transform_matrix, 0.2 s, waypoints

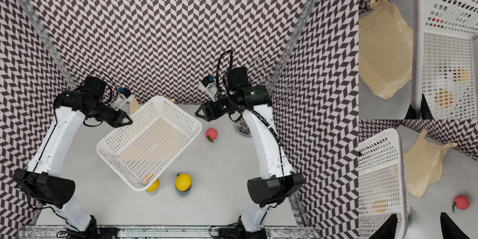R 377 -141 349, 39 59 -70, 66 -71 -23, 60. L 363 154 300, 28 -55 -78, -65 -71 27, 5. Camera -109 -55 892, 63 1 -78, 0 -100 -1
right matrix: 0.638 0.662 0.393 0.377 0.374 -0.713 0.593 -0.141 0.673 -0.231 -0.702 0.349; gripper: 0.060
left matrix: 0.710 -0.647 0.279 0.363 -0.431 -0.712 -0.554 0.154 0.557 0.273 -0.785 0.300; gripper: 0.005

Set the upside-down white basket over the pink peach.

right matrix: 0.582 0.739 0.340 0.371 0.434 -0.636 0.639 -0.114 0.688 -0.224 -0.690 0.347; gripper: 0.057
left gripper: 0.000
